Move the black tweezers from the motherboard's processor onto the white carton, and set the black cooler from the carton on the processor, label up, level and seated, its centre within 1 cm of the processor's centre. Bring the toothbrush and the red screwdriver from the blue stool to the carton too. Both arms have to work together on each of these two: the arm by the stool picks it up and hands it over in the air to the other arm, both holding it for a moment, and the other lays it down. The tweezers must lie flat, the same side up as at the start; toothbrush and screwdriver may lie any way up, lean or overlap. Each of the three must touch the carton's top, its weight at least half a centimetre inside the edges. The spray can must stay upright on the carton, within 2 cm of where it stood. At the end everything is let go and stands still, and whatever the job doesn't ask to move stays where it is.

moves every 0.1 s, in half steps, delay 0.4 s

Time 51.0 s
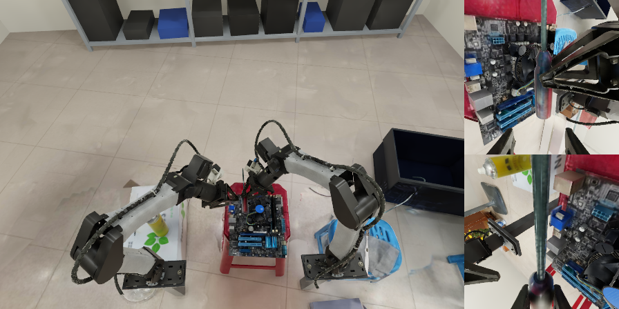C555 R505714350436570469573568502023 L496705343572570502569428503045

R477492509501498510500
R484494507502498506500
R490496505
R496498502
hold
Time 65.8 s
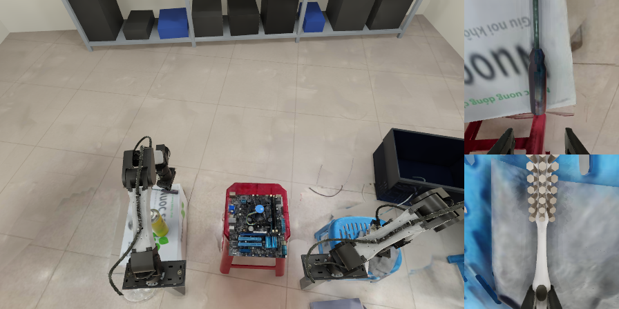C555 R637786320500600498595500470011 L415784399500600498513502599045

R502466502
R504466504
R504468504
R504474504
R504478502
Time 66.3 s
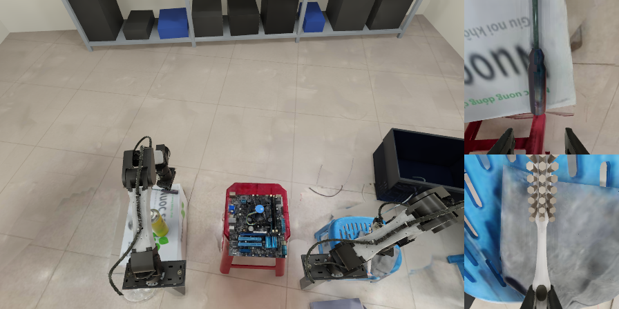C555 R637781320500600499595500470011 L415784399500600498513502599045

R504482502
R506482504
R508482505
R510482505
R508486503
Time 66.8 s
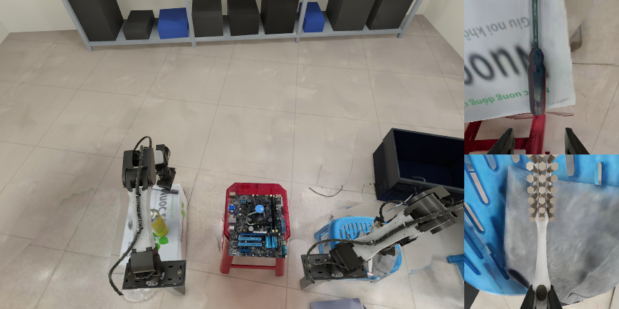C555 R637778320499600498595500470011 L415784399500600498513502599045

R504492502
hold
L500504498
L500504498
hold
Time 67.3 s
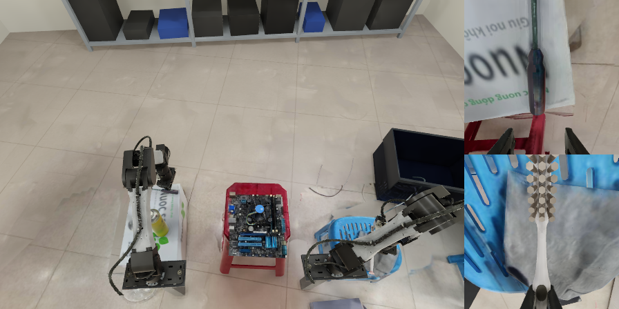C555 R638776320500600499595499470011 L415784400500600499513501599045

hold
hold
hold
hold
R496482504 L506480496504504500500
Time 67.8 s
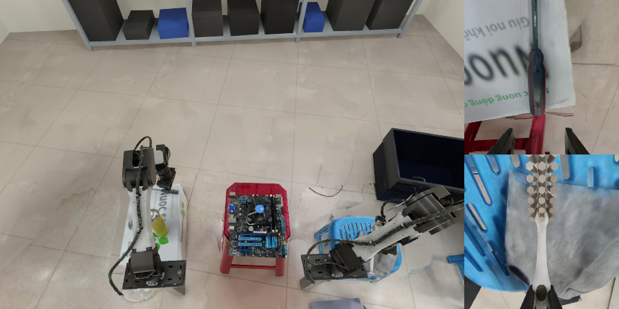C555 R637776320500600499595500470011 L415784399500600498513502599045

R493464508502498502500 L511462491506508500500
R469442520502496506500 L530430474510518497500
R446430533503496512500 L547390475518528497500
R430442532501496516500 L555372489528532496500
R429460524499498518500 L562378500534536496500
R433474514497502518500 L562398494530536494500
R448486505495504516500 L544434491520528495500
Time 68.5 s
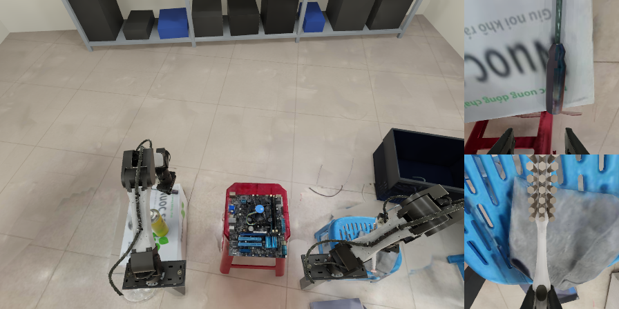C555 R637769322502600501596499472011 L416783392501600495515504599045

R453484511497502514500 L543438485520528493500
R453480515499502512500 L547432481522530493500
R449476521501500512500 L554424471522534493500
R443472524501500512500 L563414478527538490494
R439472522499500514500 L565414478527540488494
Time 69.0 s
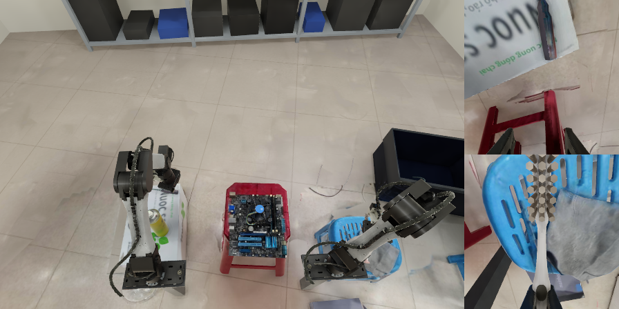C555 R628761328496600502597505476011 L425766388503600507531492595045

R441476518499502514500 L557426476525536488495
R439476516499502516500 L558428472523538489500
R437476516499502516500 L562428468523540487500
R443478516499502514500 L558434470521538487500
R441476516499502514500 L560432468523538485500
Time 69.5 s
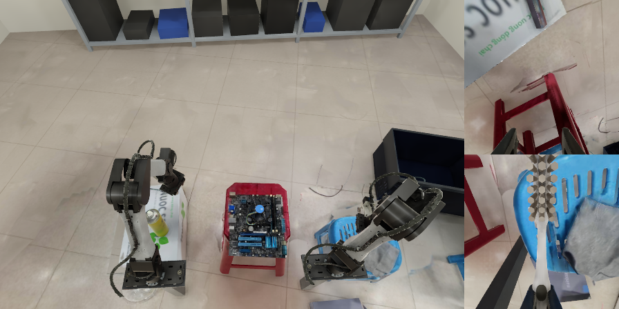C555 R619756333491599504597510479011 L435755380511598515548481586040

R439474514497502516500 L562432462521540485500
R443476512497502514500 L558440462519536485500
R443474514497502516500 L562436460519538483500
R443470518499502514500 L561436456517540483500
R449472517499500514500 L557444454515538485500
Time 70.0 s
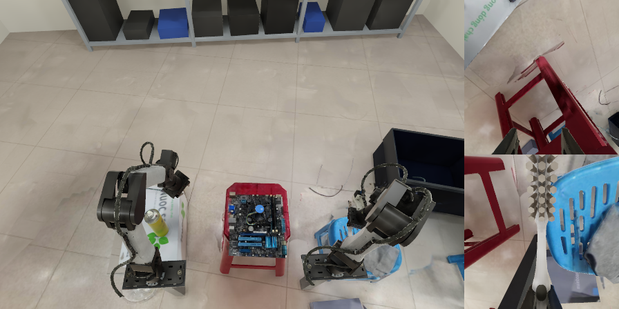C555 R610751337485599505597515481011 L443745375520595522560470574039

R449468521501500514500 L561440452515538483500
R449466523501502514500 L563440446515540481500
R451466523501502512500 L561446446513538481500
R449464521501502512500 L563442446513538479500
R449464521501502514500 L565442444511538479500
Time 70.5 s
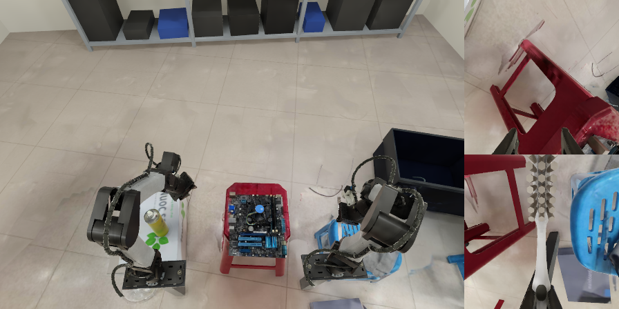C555 R598746340477597504596524484011 L454734368535590525571457556039

R451466519501500514500 L563446444511536479500
R443460522501500514500 L565442444511536479500
R435454522501500516500 L567442444509536479500
R427448523501498518500 L571440443509536479500
R425446521501500520500 L573436447509536477500
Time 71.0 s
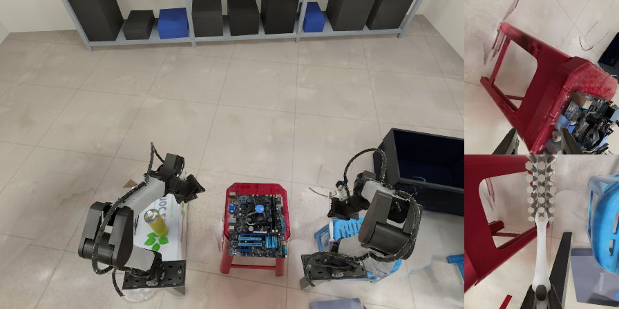C555 R588740343470595505594530487011 L465724360548585522576447538039

R423446517499500520500 L575428455511534477500
R421446515499500520500 L578424461512532475500
R421446515499500520500 L582428463512530475500
R421446515499500520500 L584432465511526477500
R419448515499502520500 L579442475509520479500
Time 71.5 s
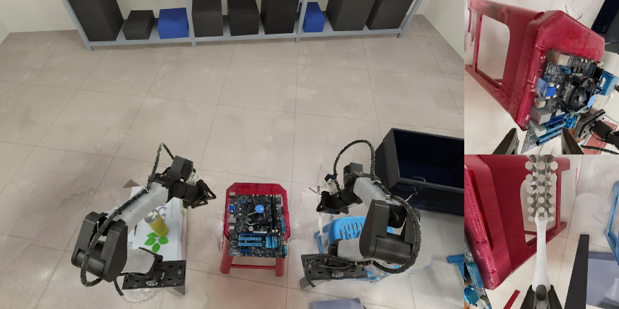C555 R575733346462592505592539492011 L477717350559580512577440523039

R417450517499502520500 L571448488509516479500
R415452517499502518500 L548460499509510483500
R415454521501502518500 L530472502507506486500
R413456525503502520500 L520474503507504488500
R412458530505502520500 L518474503507504488500
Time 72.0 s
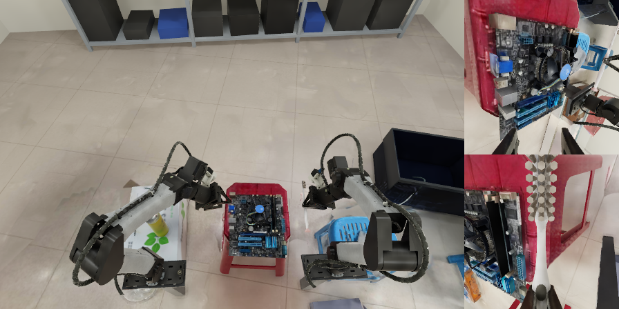C555 R561725347453588503588547496011 L490710343566575503574434510039

R408460536505502520500 L516474501507504490500
R404464538507500520500 L516474501507506490500
R402470540505502520500 L514476501507504490500
R400476540505502520500 L510480501507504492500
R400478540505502520500 L506484502506502496500
